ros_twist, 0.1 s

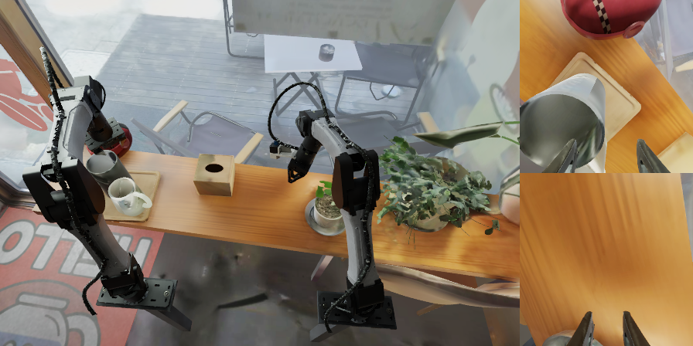R 389 -124 61, -23 30 -93, 90 -31 -32, 27. L 370 440 191, 20 15 -97, 70 -72 3, 53. Camera -170 -44 888, 57 3 -82, 7 -100 1

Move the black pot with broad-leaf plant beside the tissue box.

right_twist: {linear: {x: -0.015, y: -0.062, z: 0.049}, angular: {x: 0.07, y: -0.08, z: -0.14}}
right_gripper: {position: 0.026}
left_twist: {linear: {x: 0.000, y: 0.000, z: 0.000}, angular: {x: 0.00, y: 0.00, z: 0.00}}
left_gripper: {position: 0.052}
